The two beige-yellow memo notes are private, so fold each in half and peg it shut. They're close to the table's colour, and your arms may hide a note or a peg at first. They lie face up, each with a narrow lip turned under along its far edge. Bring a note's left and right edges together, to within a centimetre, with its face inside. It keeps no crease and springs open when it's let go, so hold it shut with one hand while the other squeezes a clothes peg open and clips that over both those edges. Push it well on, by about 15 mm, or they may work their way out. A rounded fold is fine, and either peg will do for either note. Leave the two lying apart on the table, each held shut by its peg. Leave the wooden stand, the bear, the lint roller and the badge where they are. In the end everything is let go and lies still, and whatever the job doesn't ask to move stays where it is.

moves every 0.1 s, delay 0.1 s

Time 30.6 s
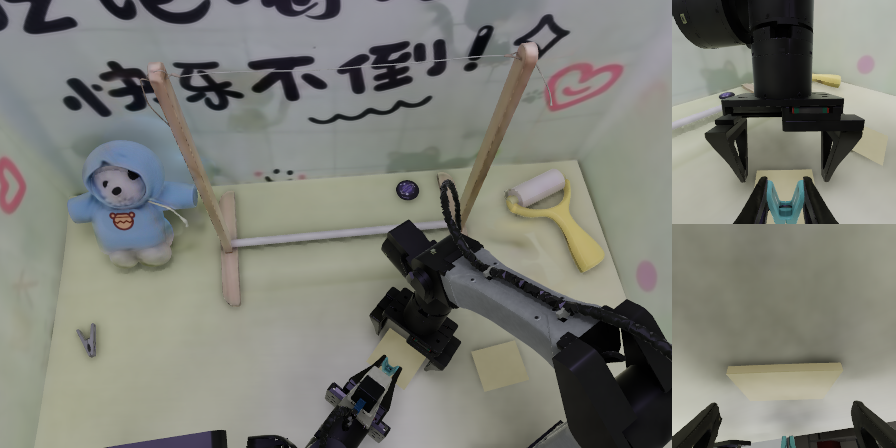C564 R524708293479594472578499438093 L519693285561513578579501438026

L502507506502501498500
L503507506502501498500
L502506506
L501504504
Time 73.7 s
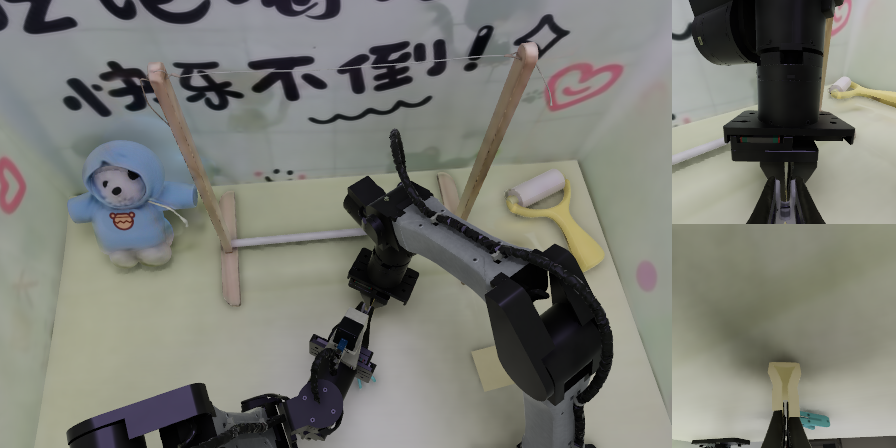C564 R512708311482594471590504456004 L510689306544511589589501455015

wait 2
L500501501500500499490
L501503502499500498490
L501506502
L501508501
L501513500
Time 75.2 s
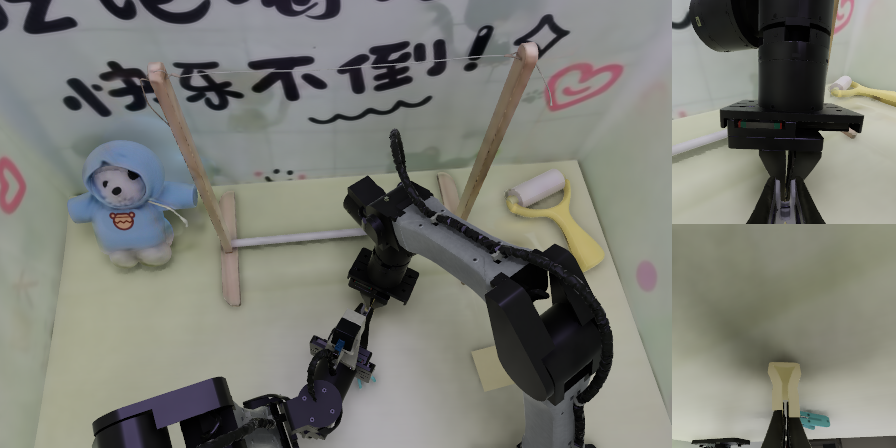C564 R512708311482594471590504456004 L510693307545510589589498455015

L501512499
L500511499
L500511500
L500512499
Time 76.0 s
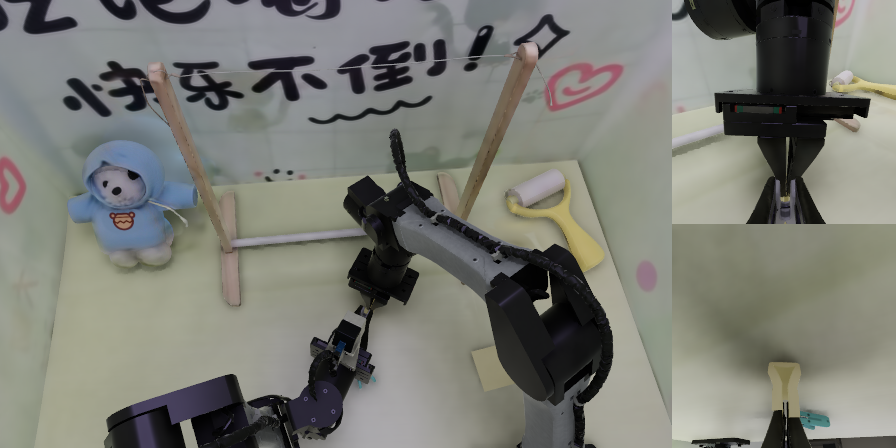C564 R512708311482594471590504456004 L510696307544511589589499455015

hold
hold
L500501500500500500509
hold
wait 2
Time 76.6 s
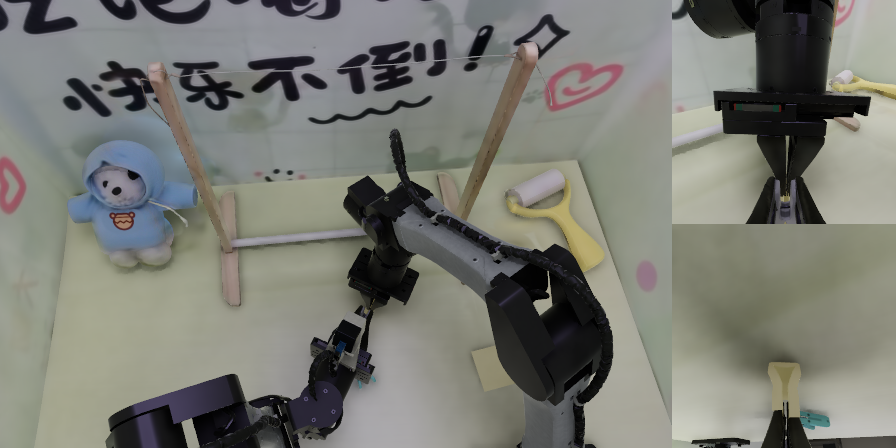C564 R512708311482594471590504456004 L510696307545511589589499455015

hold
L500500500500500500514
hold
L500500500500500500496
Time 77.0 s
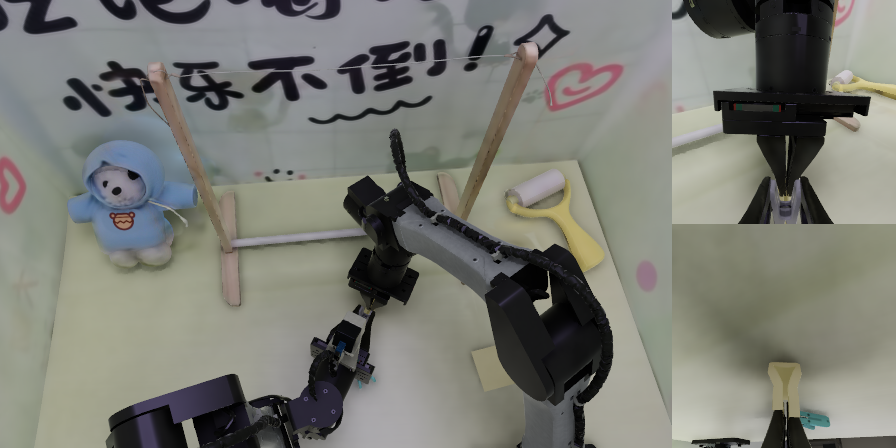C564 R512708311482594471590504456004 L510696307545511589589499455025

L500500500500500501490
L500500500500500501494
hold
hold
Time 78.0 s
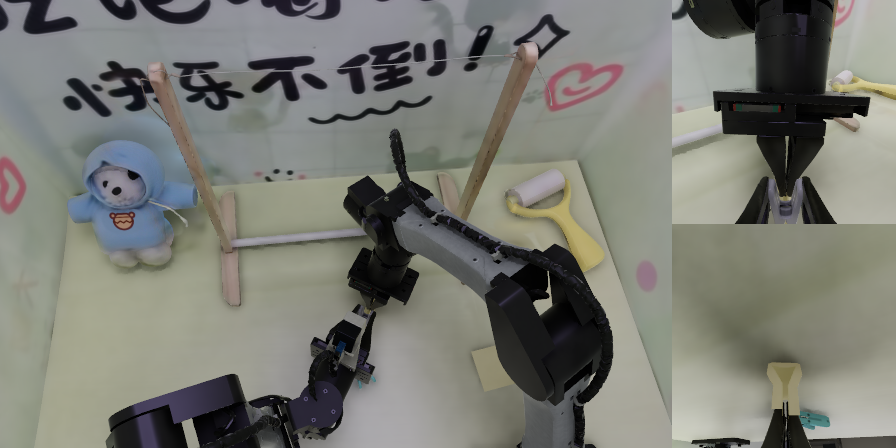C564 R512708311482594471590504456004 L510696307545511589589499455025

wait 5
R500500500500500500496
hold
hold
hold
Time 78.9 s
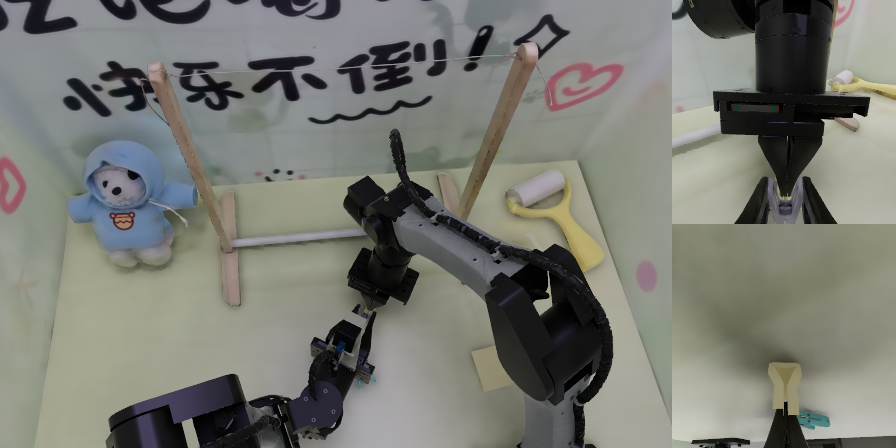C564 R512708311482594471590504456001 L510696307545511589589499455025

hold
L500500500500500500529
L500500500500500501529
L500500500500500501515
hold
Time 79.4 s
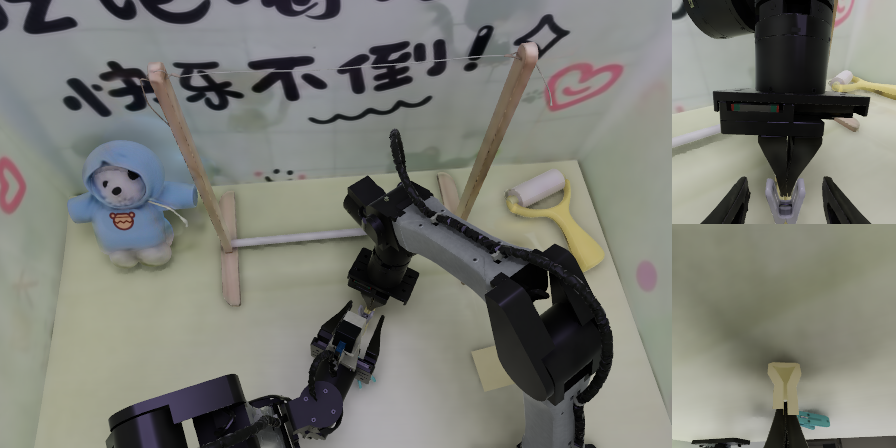C564 R512708311482594471590503456001 L510696307545511589589499455053

hold
hold
L498495492500501499500
L495491486
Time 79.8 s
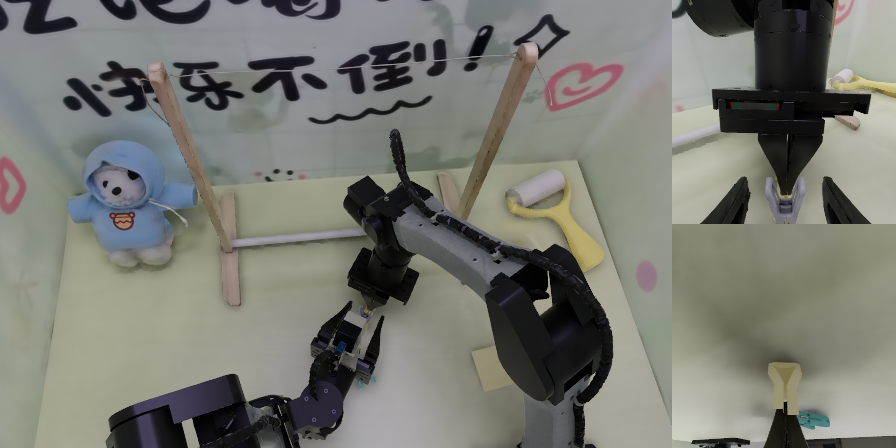C564 R512708311482594471590503456001 L510696307545511589589500455053

L494489484
L493487483
L493488485
L491492487
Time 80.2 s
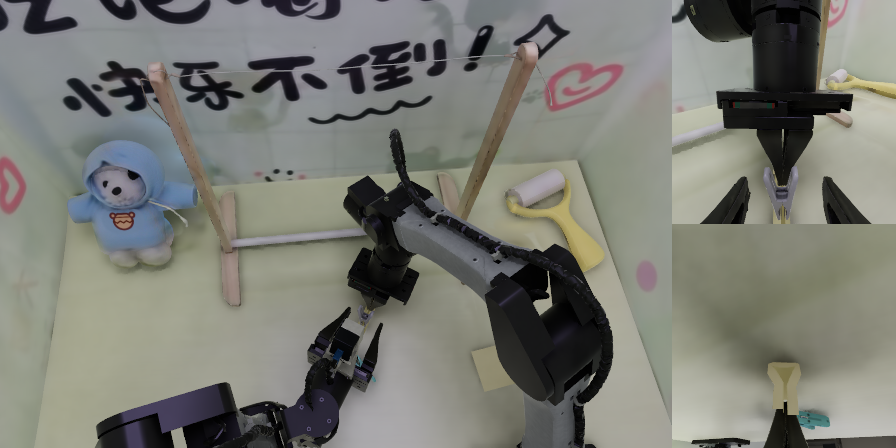C564 R512708311482594471590503456001 L509694303546511588588500453053

L491493489
L492493492
L491494492
L491495491
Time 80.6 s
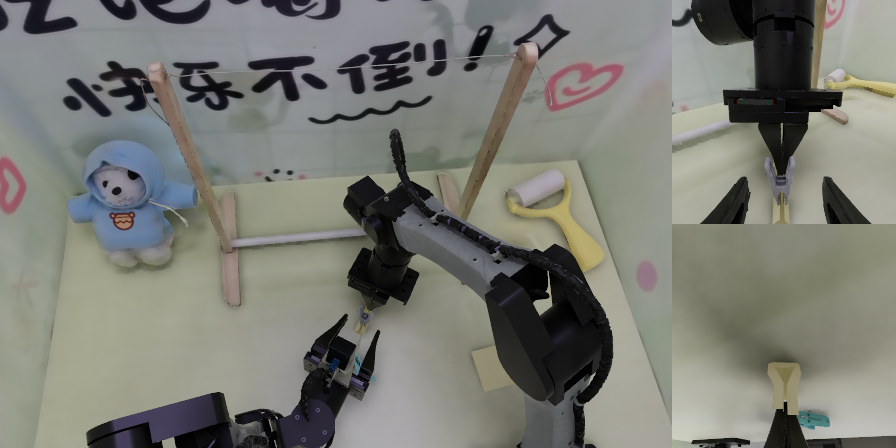C564 R512708311482594471590503456001 L508693300546511588588500453053

L490496490500497499500
L492494493500497498500
L494493496500498498500
L494494498500498498500
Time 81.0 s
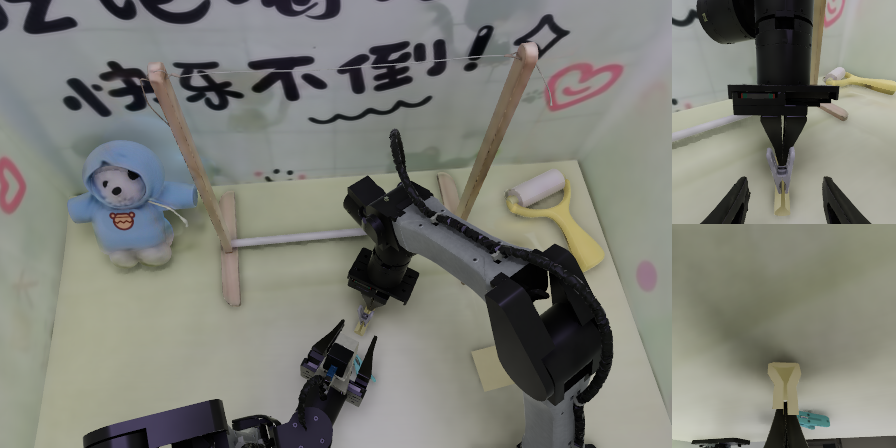C564 R512708311482594471590503456001 L506693298546512588589501454053

L494496498
L494497498
L495497498
L496496498
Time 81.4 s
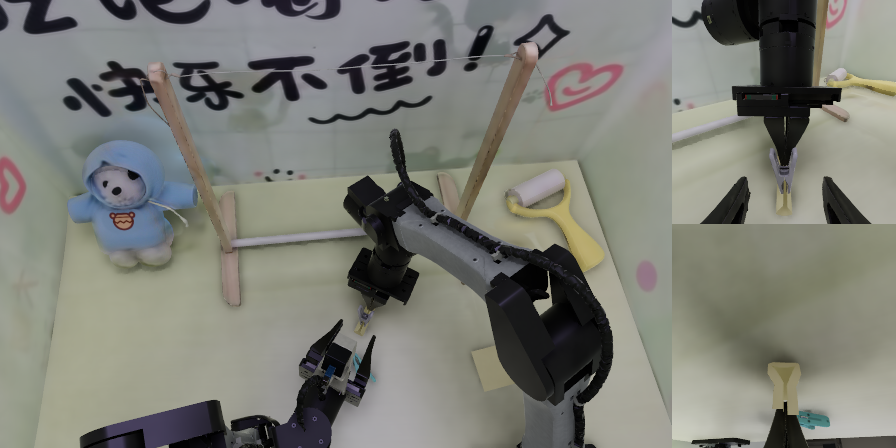C564 R512708311482594471590503456001 L506693298545512589589501455053

L498497498
L499498499
hold
hold
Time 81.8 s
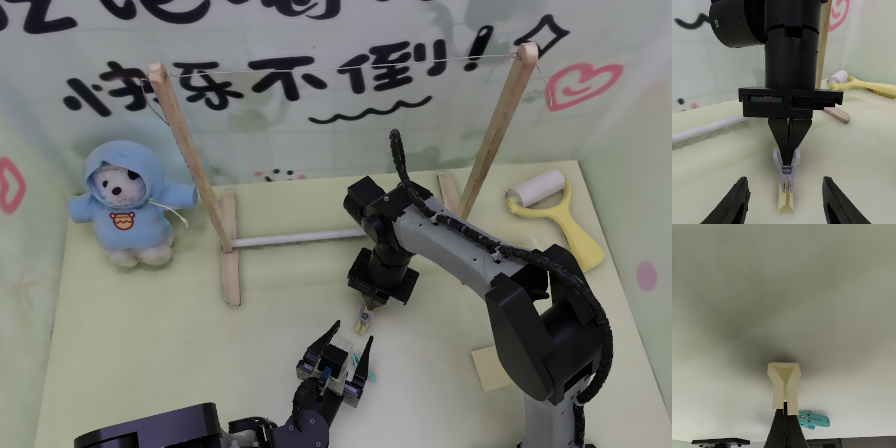C564 R512708311482594471590503456001 L505692298544511589590500455053

hold
R500494503504501505500
R500487507508502510500
R499487507510502514500
R495486508511502516500
R492488509511501517500
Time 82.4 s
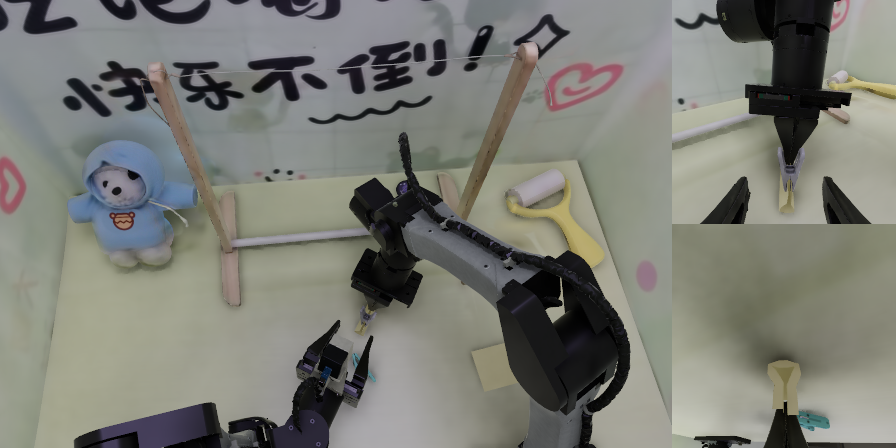C564 R512707311477594476589510455001 L505692298544511589590500456053

R490489508510500518500
R490490507510500518500
R490489508511500519500
R490488508511500519500
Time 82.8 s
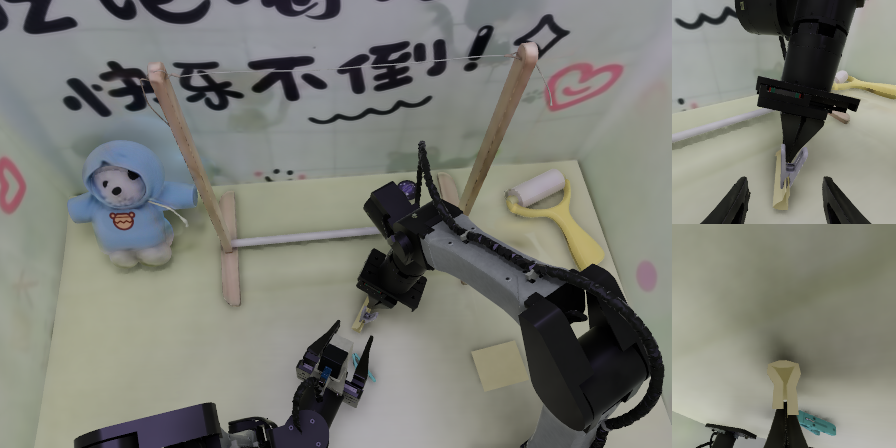C564 R511707311465592482586524456001 L505692298544511589590500456053

R489487509512499520500
R489487510512499520500
R489487509512499519500
R489487510513499519500
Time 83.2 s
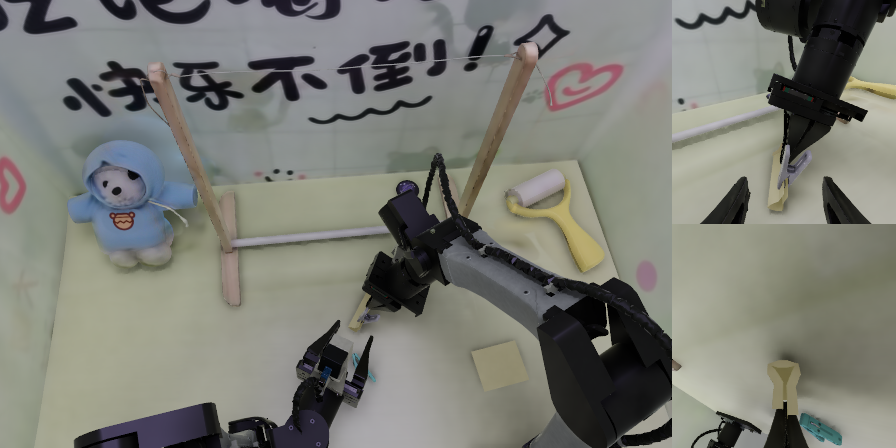C564 R511707312453588489582538457001 L505692298544511589590500456053

R489487510513499520500
R489486510513499520500
R489486510513499520500
R489485510514499520500
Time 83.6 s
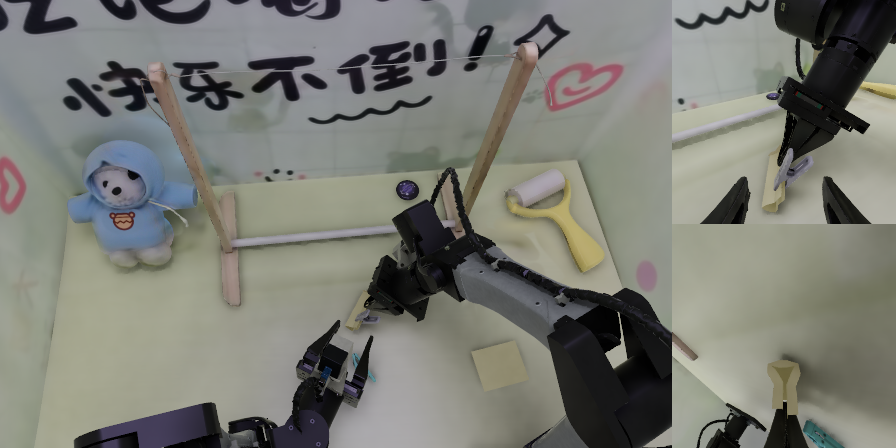C564 R510707312442581495575552459001 L505692298544511589590500456053

R489484510514499521500
R490488510512499519500
R491492510510499516500
R492493509508499513500
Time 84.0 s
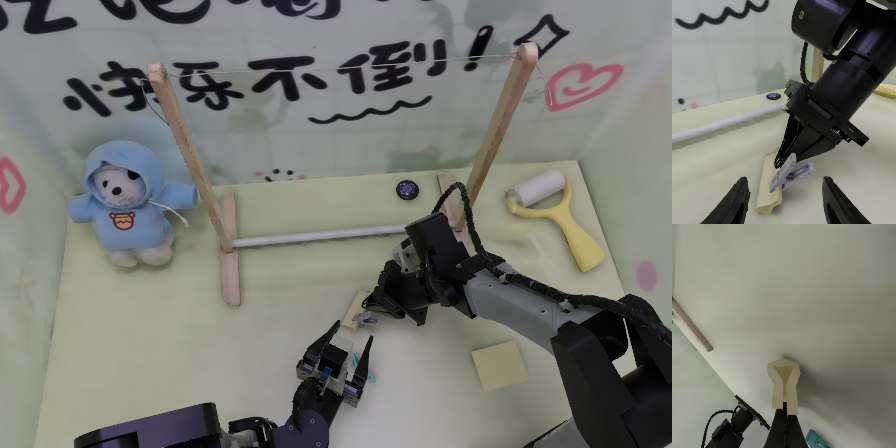C564 R508708312431573501568564464001 L505692298544511589590500456053

R492496506507499510500
R492499503505498508500
R493502500503498506500
R494502499502498505500
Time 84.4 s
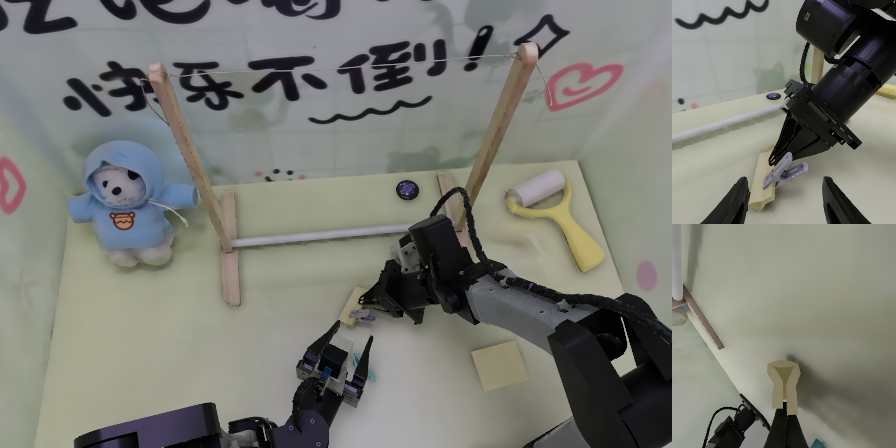C564 R507708314427568504564570468001 L505692298544511589590500456053

R496503499501499504500
R497504499501499504500
R498504499501499503500
R499504498
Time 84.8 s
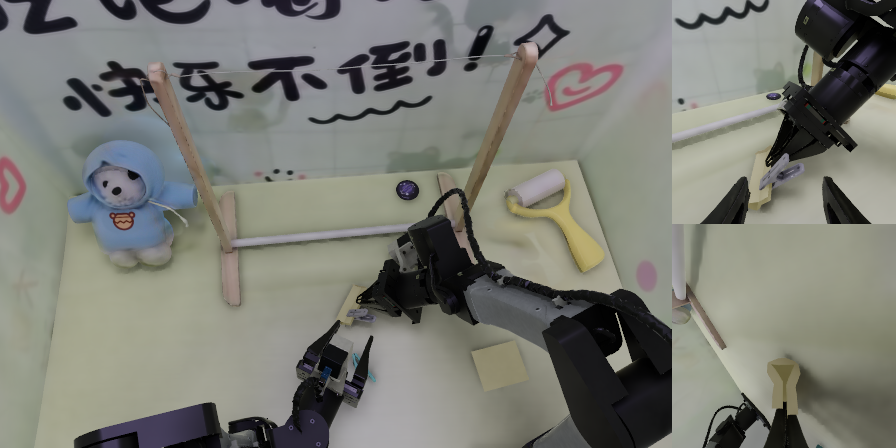C564 R506708314425567504562572469001 L505692298544511589590500456053

R499503498
R500504498
R500504498
R500504498
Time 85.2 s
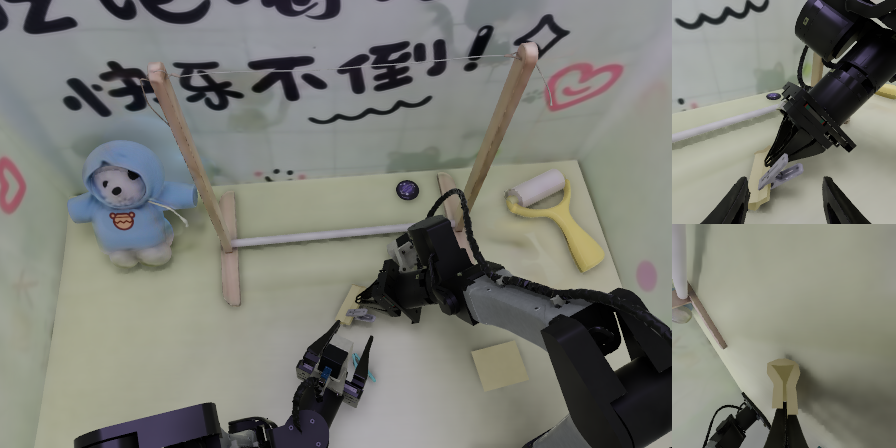C564 R506708314425566504562572469001 L505692298544511589590500456053

R500503497
R501503497
R501503498
R501503498
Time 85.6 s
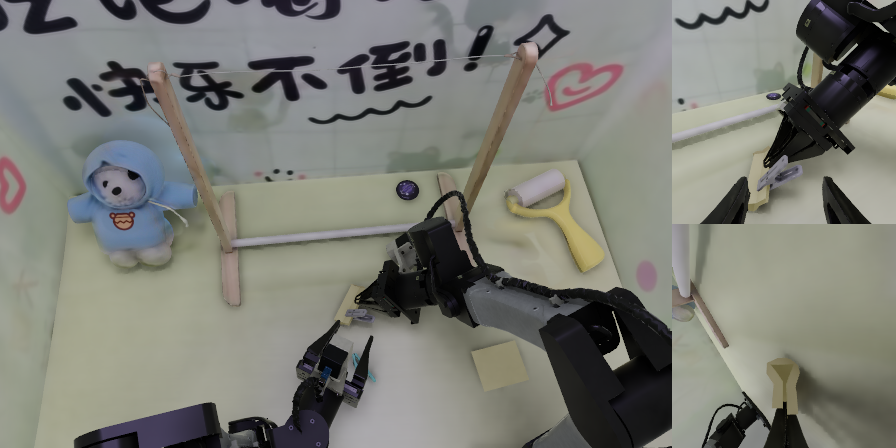C564 R505708314424565505561574470001 L505692298544511589590500456053

R502503498
R502502498
R502502498
R502502499
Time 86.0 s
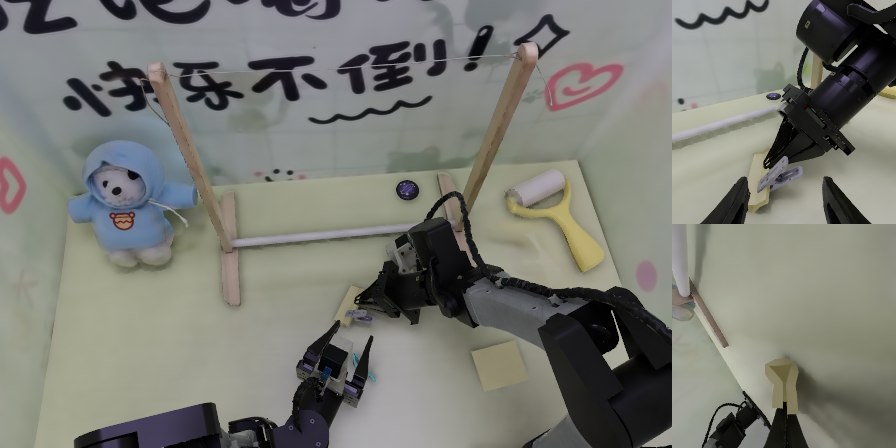C564 R505709314424564505560574470001 L505692298544511589590500455053

R502502499
hold
hold
hold
hold
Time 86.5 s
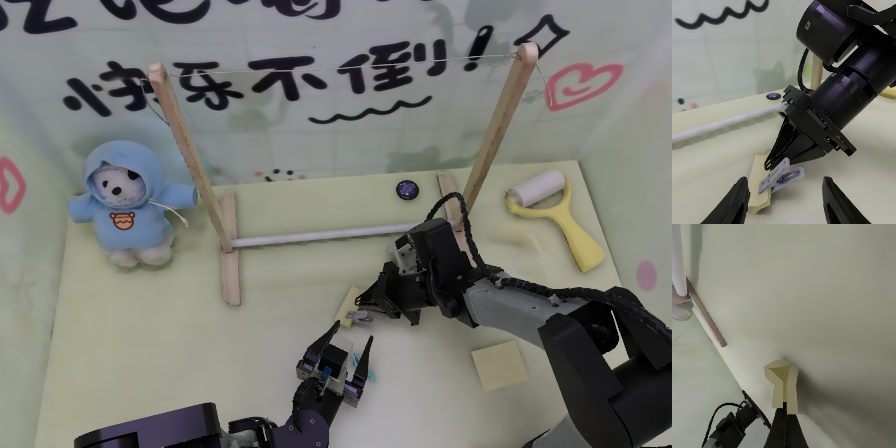C564 R506709314424565504561573470001 L505692298544511589590500455053

hold
hold
hold
hold
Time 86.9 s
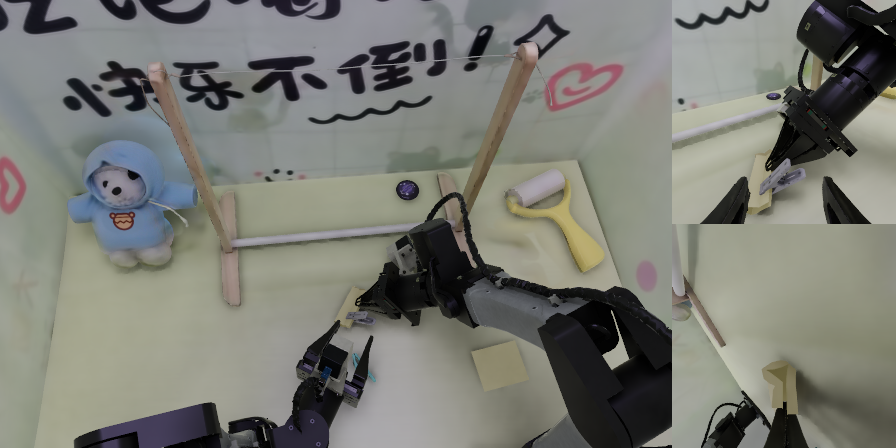C564 R506709314424565504561573469001 L505692298544511589590500455053

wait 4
R499499501500500500514 L500499498500504503500
R499499501500500500511 L500497497500507507500
R499499501500500501517 L500496494501512513500
R498496502502500502509 L501497493501516518500
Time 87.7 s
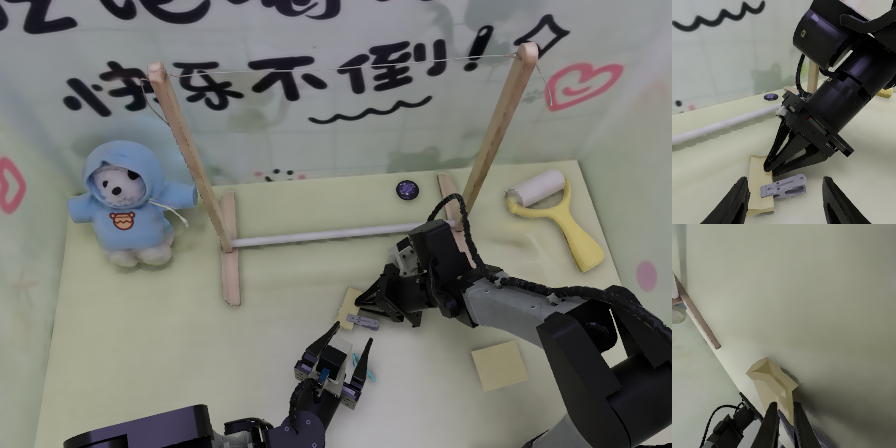C564 R506711313425567503562571468014 L505690297548511587588501452053

R504482506503500503510 L500503494500517520500
R512470507504501502505 L501508494500516521500
R517459509505502503500 L502513493499515521500
R513459510506501503500 L502516494499512518500
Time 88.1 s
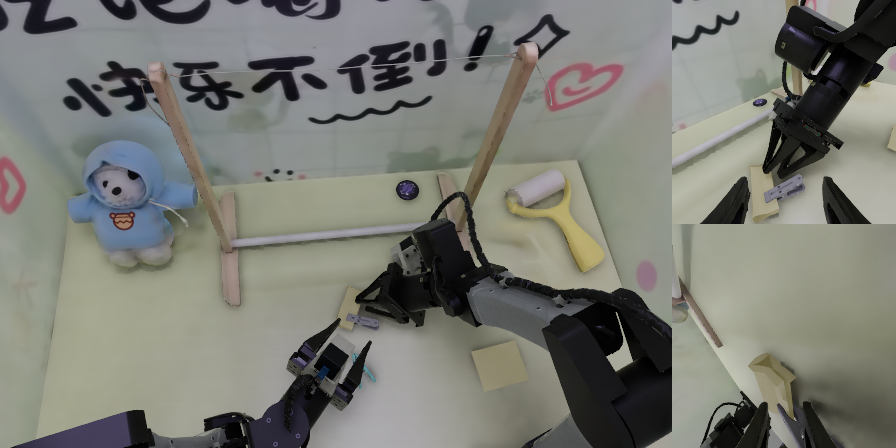C564 R509708313425566504562572468025 L504686295558516580579511440053

R509458505506497500506 L501515493499514520500
R508461498505493495506 L500514492500516522500
R514462492505491491509 L500511492500519524500
R520463489506491488506 L501512490500521525500
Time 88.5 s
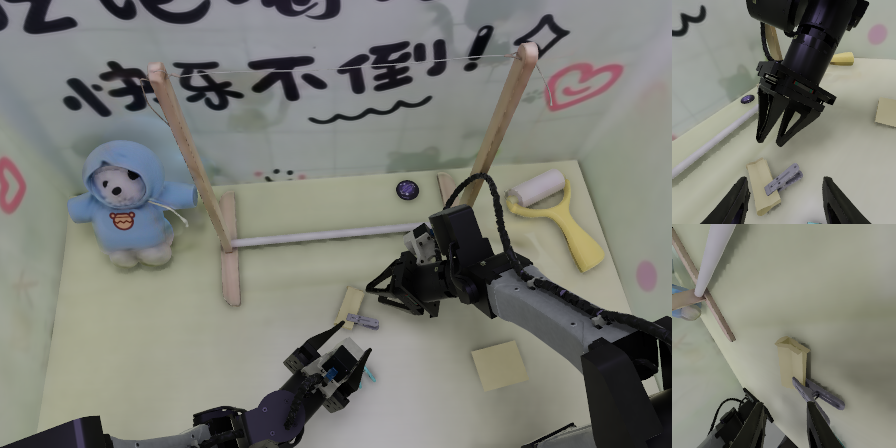C564 R513699315427568505564571471032 L505686294565525572568523431053

R527469486505491487509 L502515490499522527500
R530473484504491486506 L505514489499523527500
R534477482504491485509 L506512489499523526500
R536478481504490485506 L505513488499523525500
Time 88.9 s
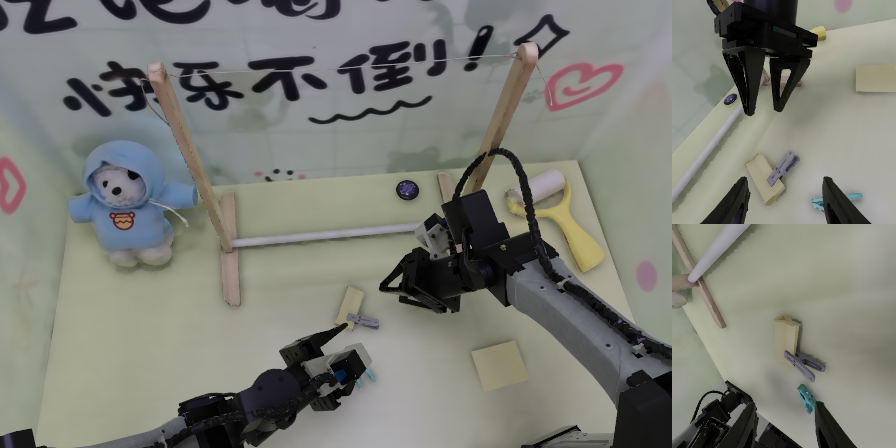C564 R520692312436577503575563480043 L505686292571539559548536420053

R538480480505490485509 L503514488499523525500
R539481480505490485506 L502514488499523525500
R539484480505490485509 L501512489500523525500
R540485480505489485506 L501511489500523524500
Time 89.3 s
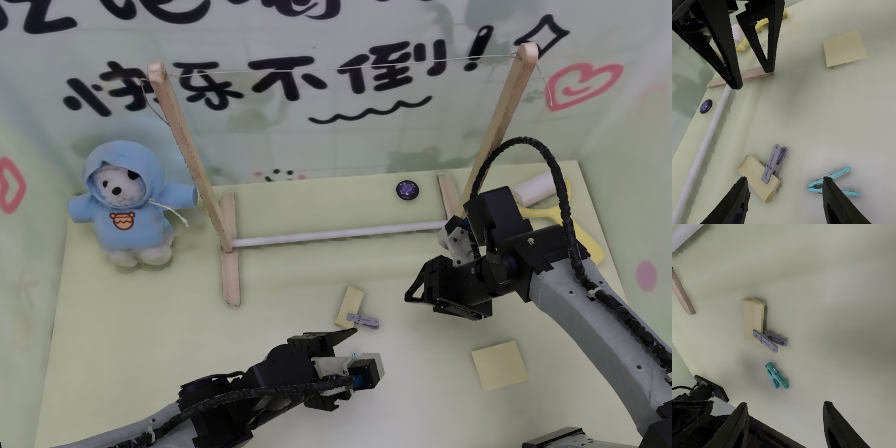C564 R531688306449586500585551488055 L506688290571554545522543413053

R540491478504489485508 L500512489499523524500
R541496475502489485506 L500515489499522525500
R529496481502492489500 L498518490498517520500
R528499481502492489506 L496521490497517521500
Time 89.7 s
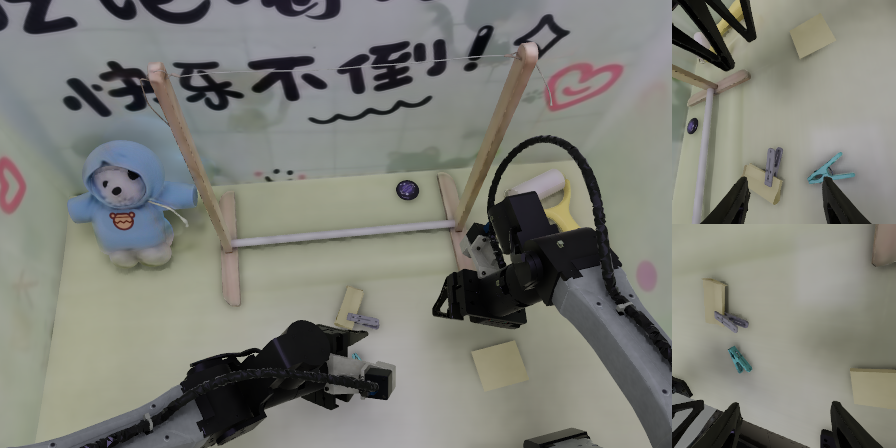C564 R543687301462593498593538497064 L508687288568566532496547412053

R530500481502491488506 L495521490497518522500
R534501481503491487509 L498517493498520523500
R534502482503491486506 L498515492498521524500
R531504486505490485508 L496517491498521525500
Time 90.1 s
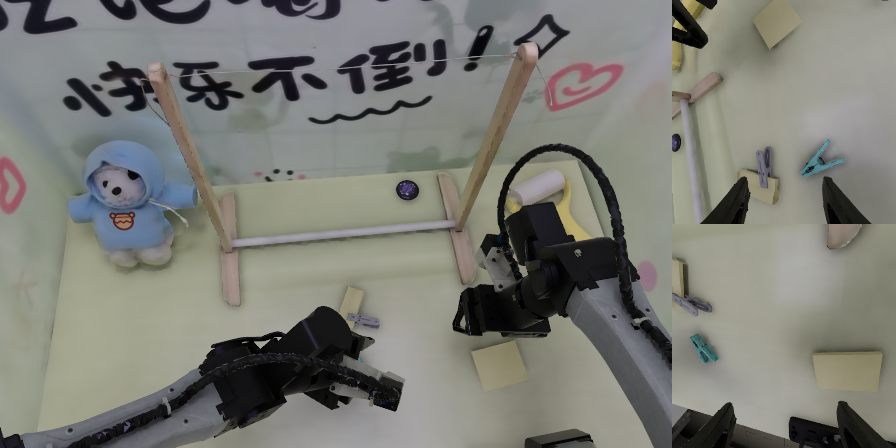C564 R552689297474596497596526505074 L509689286560577522473545415053

R529506490506490485506 L494519490497522526500
R525508492506490485509 L492520488497522526500
R521509493506489485506 L491520487496522526500
R516513497506490487510 L490519487496522526500
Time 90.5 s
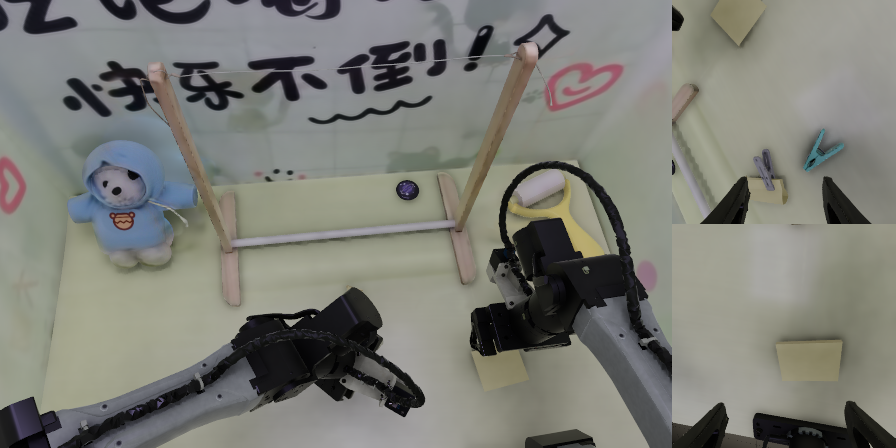C564 R560692293488599498598512515085 L510691287546588514450539423053

R513516499506492489507 L490518487497523527500
R508518502504495492500 L489518488497521526495
R504517504502497495500 L486517489497519525495
R501515506502498498500 L485516490497516523500
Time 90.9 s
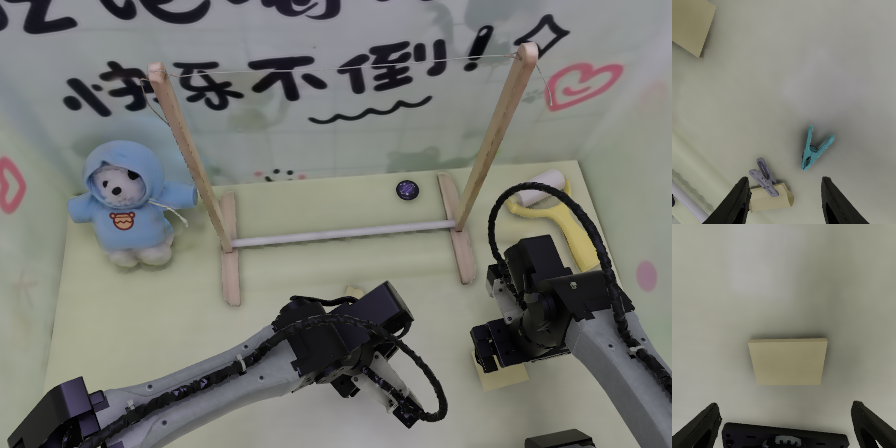C564 R564699290499600498597501523093 L512693286531595506429527435050

R499510505 L485514492497511518500
R499504504 L485514492498513519500
R499499505 L486514493498516522500
R499498503 L489514494498517523500
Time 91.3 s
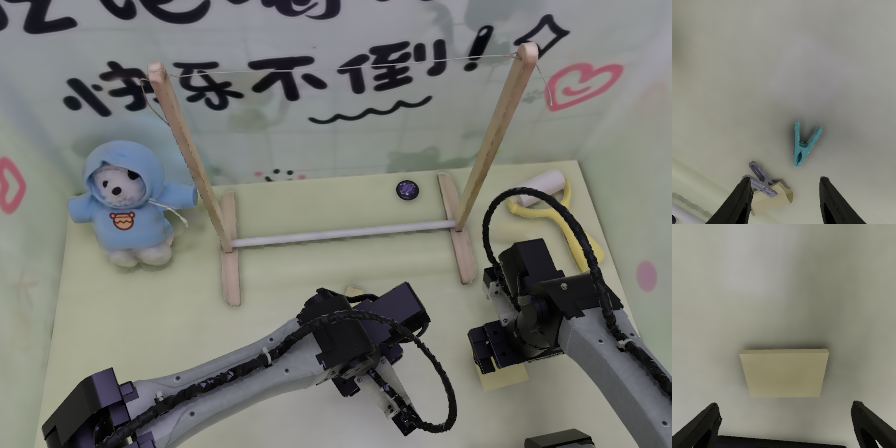C564 R564702291501600498597500524093 L511694285519598503419517444049

R499498502 L487515493497516522500
R499498501 L483517492497511518500
R499498501 L482517492496507515500
R499498501 L484518493497504511500
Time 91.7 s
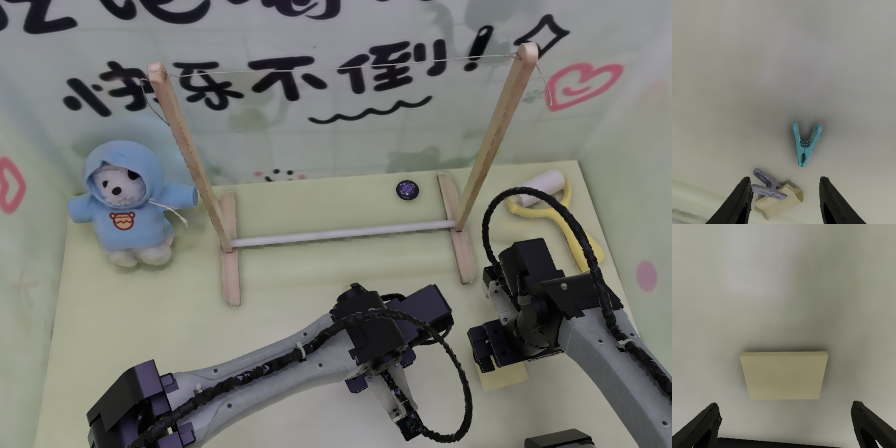C564 R564702291500600498597500524093 L512696285508600503411508455049

R499498501 L487519494497503509500
L489521494497502509500
L489519494497502508500
L490517494497501508500
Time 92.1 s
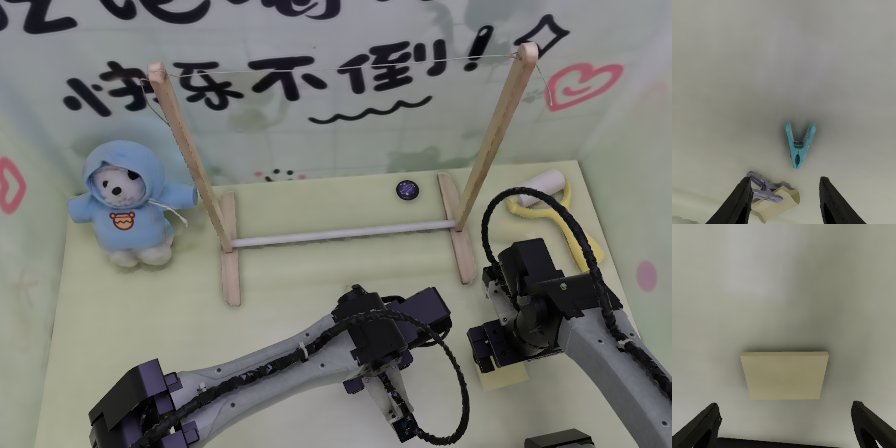C564 R564702291500600498597500525093 L511698285506600503410507457049

L490516494496501508500
L490515494496501508500
L490514494496501508500
L490514494496501508500
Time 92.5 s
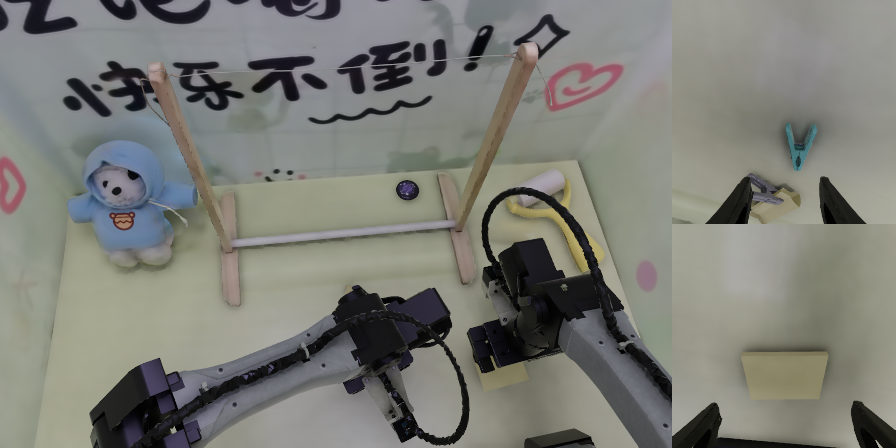C564 R564702291500600499597500525093 L511699285505600503410506457049

L490511494497501507500
L493505495498501505500
L496500497
L498499499
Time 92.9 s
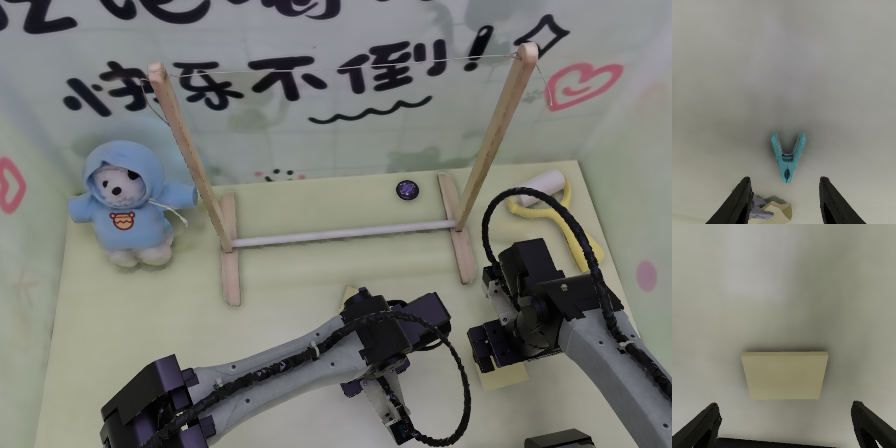C564 R564702291500600499597500524093 L509702283499600500410500457049

hold
hold
L502499501
L502499501
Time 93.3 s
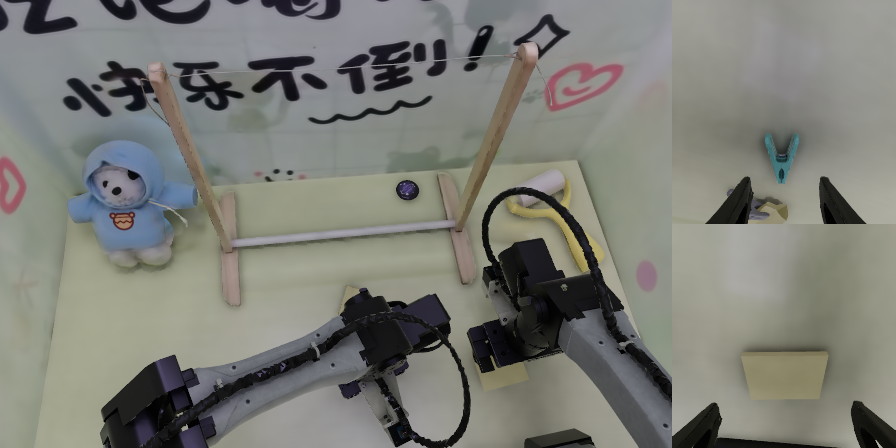C564 R564702291500600499597500524093 L508702283498600500409498458049

hold
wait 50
R500509501 L502507495500501500500
R500515501 L504512492
R500520501 L505517489500502500500
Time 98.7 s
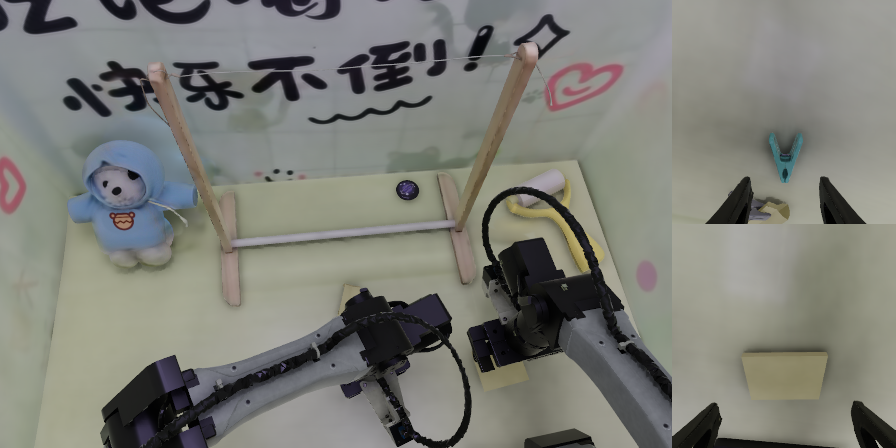C564 R564702292500600500597500524093 L509702283499600501409500458049

R500522499 L502519489
R500521499 L499519493
R500519500 L497516497
R500518500 L496515499
